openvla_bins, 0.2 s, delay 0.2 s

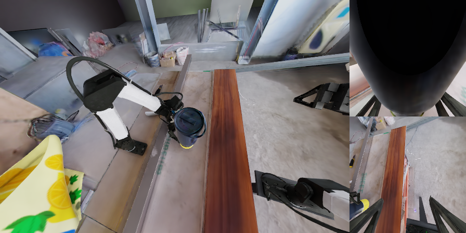R 434 -43 303, 8 -11 99, 97 23 -5, 91. L 55 96 482, 56 71 -42, -83 52 -22, 83. Camera 551, -13 -56 -82

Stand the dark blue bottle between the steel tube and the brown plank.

128 128 128 128 128 128 255 129 130 131 128 129 128 167
